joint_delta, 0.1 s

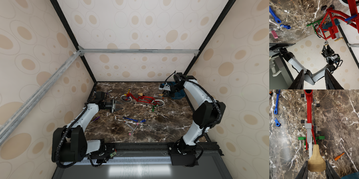R joints 2 107 101 -74 -30 -75, 383 -208 201, 13 51 -85, 98 -19 3, 31. L joints 0 78 50 -38 63 -86, 275 157 192, 19 -89 -41, 89 -2 45, 36. Camera -55 63 793, 65 -1 -76, -1 -100 1

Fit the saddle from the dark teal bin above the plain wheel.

R502493492480479502469 L500500500500500500501
